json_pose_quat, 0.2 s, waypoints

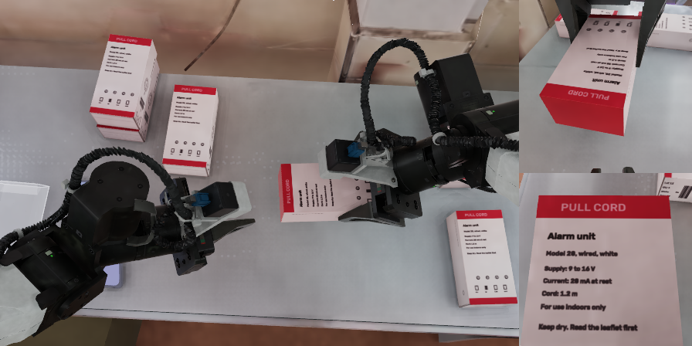R 268 -111 119, -8 68 -73, 100 8 -4, 65. L 223 20 148, 29 -85 -44, -95 -30 -4, 13. Camera 57 -6 801, 32 1 -95, 3 -100 0
{"right": {"position": [0.268, -0.111, 0.119], "rotation": [0.284, -0.636, -0.677, -0.237], "gripper": 0.065}, "left": {"position": [0.223, 0.020, 0.148], "rotation": [0.299, 0.677, -0.510, 0.438], "gripper": 0.013}}

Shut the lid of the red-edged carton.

{"right": {"position": [0.294, -0.109, 0.114], "rotation": [0.221, -0.708, -0.619, -0.259], "gripper": 0.062}, "left": {"position": [0.204, 0.079, 0.125], "rotation": [0.272, 0.744, -0.469, 0.391], "gripper": 0.012}}
